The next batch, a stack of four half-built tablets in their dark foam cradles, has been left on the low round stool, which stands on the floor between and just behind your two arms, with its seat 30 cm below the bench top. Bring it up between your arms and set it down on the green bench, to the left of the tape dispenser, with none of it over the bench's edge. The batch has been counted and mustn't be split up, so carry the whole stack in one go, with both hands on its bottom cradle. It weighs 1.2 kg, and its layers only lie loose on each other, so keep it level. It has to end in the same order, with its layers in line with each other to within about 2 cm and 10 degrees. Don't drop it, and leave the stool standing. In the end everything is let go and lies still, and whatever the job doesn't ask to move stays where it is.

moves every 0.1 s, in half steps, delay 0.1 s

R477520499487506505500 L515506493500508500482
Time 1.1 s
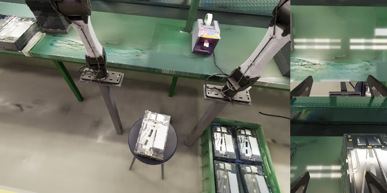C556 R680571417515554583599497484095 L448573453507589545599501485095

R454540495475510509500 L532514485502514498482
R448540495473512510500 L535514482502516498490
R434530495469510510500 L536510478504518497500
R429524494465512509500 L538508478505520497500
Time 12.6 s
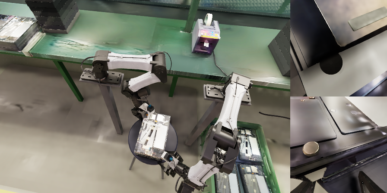C556 R526719302433549556559488580072 L503718359542576451433489426057

R497504496 L507498503505500495500
R497504496 L506500501505500495500
R495504497 L506498501505500495500
R497504496 L507498503505500495500
R497504496 L507498503505500495500
R497504496 L507500503505500495500
R498504498 L505500503
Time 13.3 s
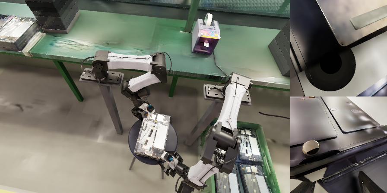C556 R526719302433549556559489580072 L504718359542576451434490426057

hold
hold
hold
hold
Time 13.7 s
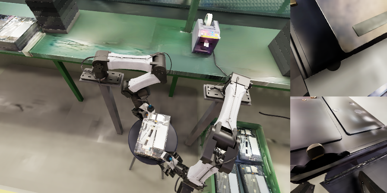C556 R526719302433549555559490580072 L504718359544576452434492426057

hold
hold
R501502506502500500495 L499498494498502498495
R500502512504500499495 L502498489498502498495
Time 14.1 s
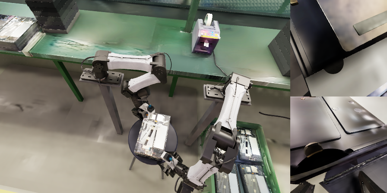C556 R526719302433549555559490580071 L504718359544576453434492426056

R500502518506500499492 L505496487495504497492
R501500524507500496492 L509494484495502497492
R504500530509500496492 L512492487495502497492
R505500534513502493495 L514492487495502495494
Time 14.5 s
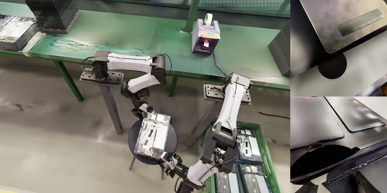C556 R525720301432549554559493581061 L504718358543576452433492427047

R507500533512502491500 L516492487493502495495
R507500533512502491500 L516490487493502495500
R507500531512502491500 L516490487493502495500
R507500531512502489500 L516490487493502495500
R507500533512502489500 L516490487493502495506
R507500533512502489500 L516492487493502495500
R504500528512502491500 L516492487493502495500
